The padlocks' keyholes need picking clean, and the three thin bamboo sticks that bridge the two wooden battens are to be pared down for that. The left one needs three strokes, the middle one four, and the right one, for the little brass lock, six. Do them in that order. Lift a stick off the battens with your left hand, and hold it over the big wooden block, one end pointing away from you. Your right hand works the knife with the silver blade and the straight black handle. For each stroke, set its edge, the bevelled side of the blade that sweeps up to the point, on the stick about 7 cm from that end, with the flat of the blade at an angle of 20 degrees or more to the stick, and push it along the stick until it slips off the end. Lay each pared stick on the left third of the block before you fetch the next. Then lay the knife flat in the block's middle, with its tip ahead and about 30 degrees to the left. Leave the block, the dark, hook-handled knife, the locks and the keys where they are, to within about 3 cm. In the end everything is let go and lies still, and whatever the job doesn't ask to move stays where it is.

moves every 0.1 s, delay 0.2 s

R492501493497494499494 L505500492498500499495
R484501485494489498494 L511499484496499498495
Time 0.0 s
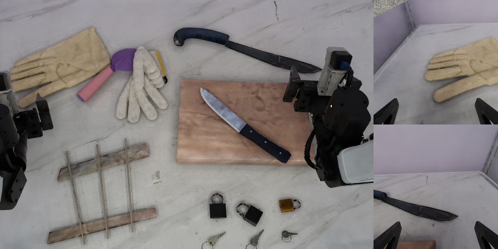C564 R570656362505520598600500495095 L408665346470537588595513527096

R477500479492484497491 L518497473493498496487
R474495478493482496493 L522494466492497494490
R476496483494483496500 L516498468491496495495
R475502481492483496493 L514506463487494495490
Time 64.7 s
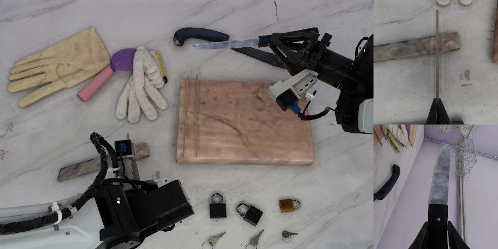C564 R540633361416503554485403481026 L475669301491583556599500516002

R494516466493501499490 L523463521496509502499
R495516472494502499490 L527467523496511502499
R496513477495502499490 L529471523496511503499
R497513481496502499490 L528472523496512502499
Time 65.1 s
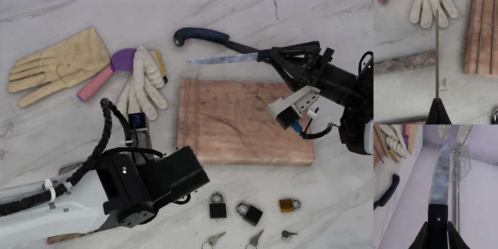C564 R537633350415504553484403483026 L483659308495584554599500511002

R499514488495502499490 L530474524496511502499
R500514494495502499490 L531474525496511501499
R501513498496502499490 L532476525496511501499
R500514498495501499490 L532478525496511501499
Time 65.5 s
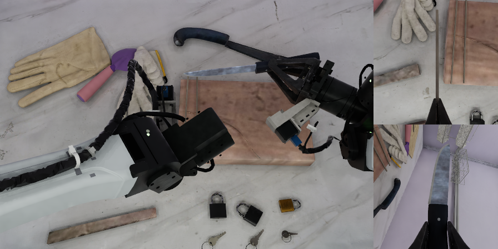C564 R537632346415504553484403482026 L493654317498586550600501502002

R500515498495501499490 L529481523497511501499
R500514498495501499490 L525483520497510501499
R500513498495501499490 L519484516498509501499
R500509499497501500490 L514484511499507500499
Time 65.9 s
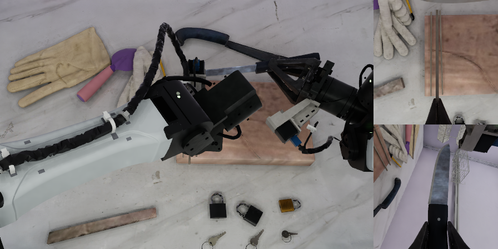C564 R537633345416505554483403484026 L503651325502588547600501494002

R500505499 L511485509499506500499
R500503500 L510485509500505500499
L510485510500504499499
L508485509500503499499
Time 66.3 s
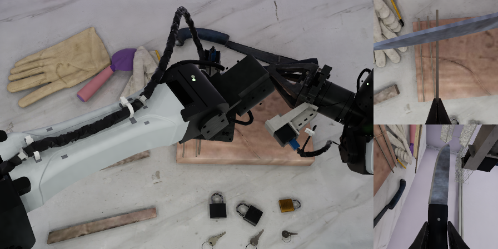C564 R537636345416507554483402487026 L508650328503590544599502489002

L507485508500503499499
L508485508501503499499
L508485508501503499499
L506485508501503499499
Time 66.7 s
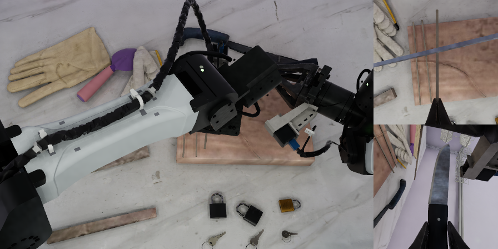C564 R537636345416507554483402486026 L510650330503590543599502487002

L504486506501503498499
L502486504
L501486504
L501486503
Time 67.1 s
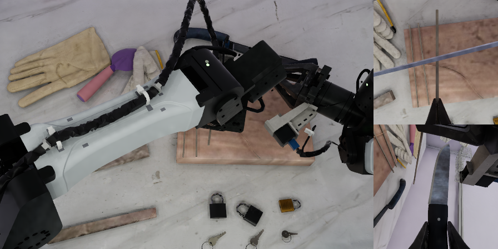C564 R537636345416507554483402486026 L512650331504591542599502486002

L501486503
L501486504
L502488503
L501491501
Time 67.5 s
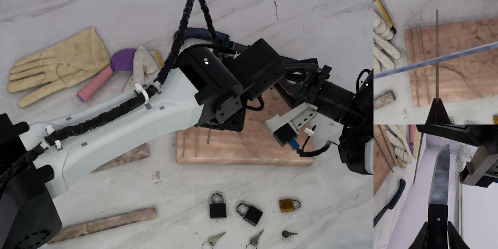C564 R537636345416507554483402486026 L512649331505590542599502485002

L500494500
L500496500
L500496500
L500496500
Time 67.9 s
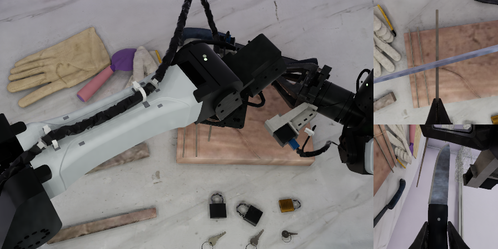C564 R537636345416507554483402486026 L512647332505590543599502484002

L500496500
L500496500
L500496500
L500496500
L500497500
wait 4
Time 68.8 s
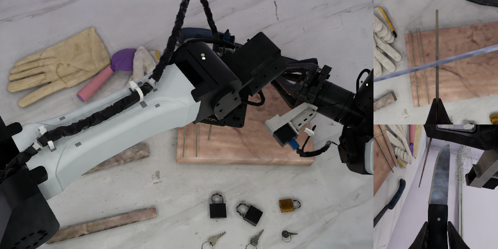C564 R537636345416507554483402486026 L512646332506590543599501484002

R500506498
R500513495
R500519494
R500520494
R500511499
R501509501 L501500502
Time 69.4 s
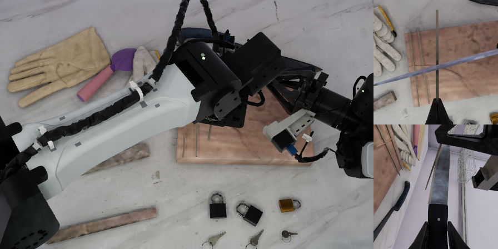C564 R537640344416507554484402486026 L512647331506590542599501484002

R503511510 L501499503
R505513519497501499490 L502499502
R506514527497501498490 L502499502
R507515529497501498490 L501499503
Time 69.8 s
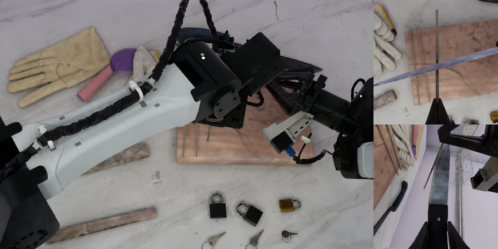C564 R536641345415504553485403484026 L512647331506591542599501484002

R507515529497501498490 L501499503
R508516529497501499490 L500499502
R509515529496501499490
R511515529496502499490
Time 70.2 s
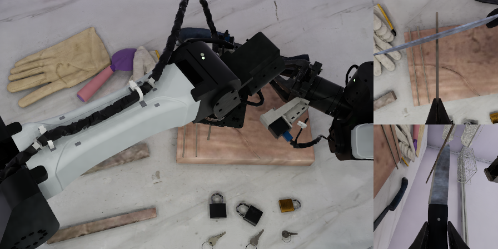C564 R536643354415505552484403483026 L512647331506590543599501484002

R512514529496502499490
R511513530496502499490
R510497526496502499490
R509480521497501499490 L499501499
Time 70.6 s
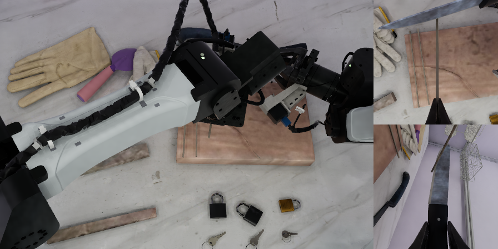C564 R538646363415505553484403484026 L512646332506590544599501484002

R505470500 L498502497
R503466481 L498502497
R501467469 L498502497
R499478462 L498502497
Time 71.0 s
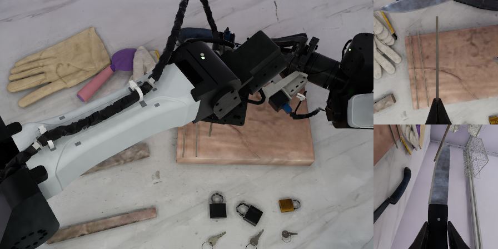C564 R538642365415507553484402488026 L512646333507589545599500485002

R497488460 L498502497
R496494459 L499502497
R497495465 L499502497
R497494471503502499490 L500501498
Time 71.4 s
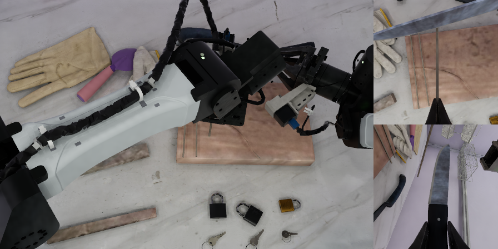C564 R538638352415508553484402489026 L512646332506589544599501485002

R498494483503502499490 L500501498
R500492492504502499490
R501490500505502499490
R502491501505501499490
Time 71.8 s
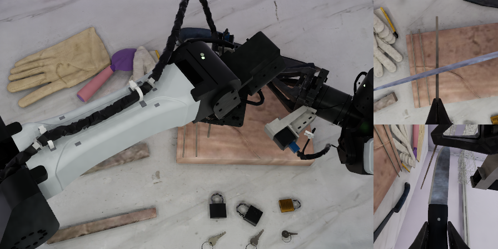C564 R536638344415509553484402490026 L512646332506590544599501484002

R501496499505501499490
R501502498504501499490
R501511497504501499490
R500519497
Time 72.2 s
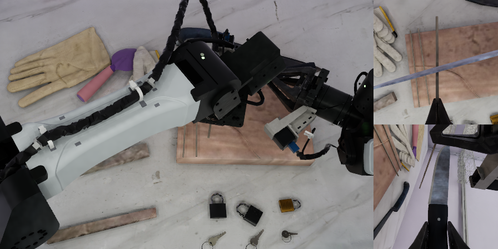C564 R537638344416508553483402489026 L512646332506590543599501484002

R501516500
R501509502
R503507512 L502497503
R505510520 L502497503
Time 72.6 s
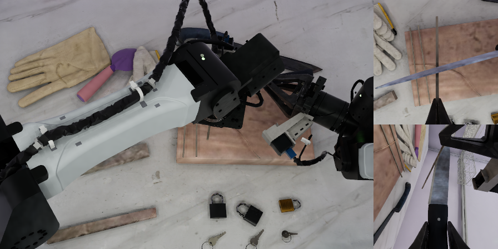C564 R536642343416507553483402486026 L511647331505591542599501484002

R506512528 L502497503
R506512530 L502497504
R506511529 L501497504
R507511529 L501496504
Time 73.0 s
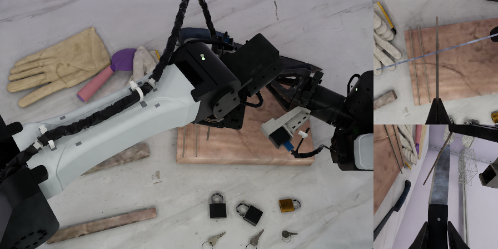C564 R536644350415506553483403485026 L511647331506591542599501484002

R509511529 L501497503
R510511530 L501497503
R510511530 L501498502
R510511530 L501498501
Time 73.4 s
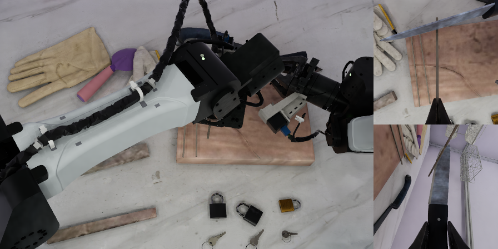C564 R537646359416506553483403484026 L511647332505590543599501484002

R508493525497500500490
R508475521
R504468500
R501466480
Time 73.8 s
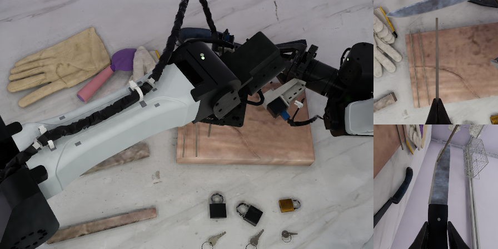C564 R539646367416507554483402486026 L512646332506590544599501484002

R499470467 L500501498
R497484460 L500501498
R495494458
R495499458 L499501499
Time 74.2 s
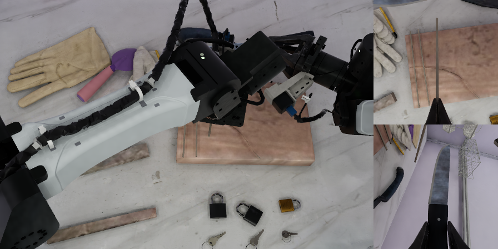C564 R539636359416506554483403484026 L512646332506590544599501484002

R496498464 L499502499
R495497470 L499502499
R497497482 L499502499
R499496492 L499502499
